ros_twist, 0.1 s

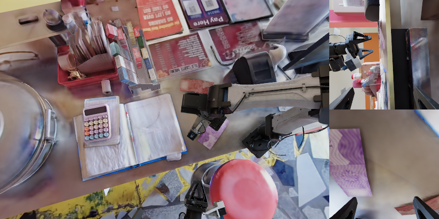R 205 -239 201, 3 -12 -99, 97 24 0, 84. L 24 -48 158, 66 -75 -9, -5 8 -100, 88. Camera 154 4 910, 24 -18 -95, -62 -79 -1

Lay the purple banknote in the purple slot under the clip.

right_twist: {linear: {x: -0.066, y: 0.034, z: -0.012}, angular: {x: 0.00, y: 0.00, z: 0.00}}
right_gripper: {position: 0.084}
left_twist: {linear: {x: 0.018, y: -0.044, z: -0.079}, angular: {x: 0.00, y: -0.01, z: 0.10}}
left_gripper: {position: 0.088}
